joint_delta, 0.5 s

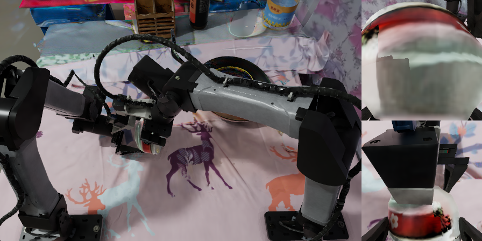R joints 56 112 91 -47 -6 -23, 241 82 123, 12 37 -92, 98 -18 6, 91. L joints -8 115 47 -22 73 99, 252 111 44, -14 -95 -29, -97 18 -14, 93. Camera -78 9 722, 49 -1 -87, -2 -100 0

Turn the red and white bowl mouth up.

R500516493463491502497 L532509514371416546499
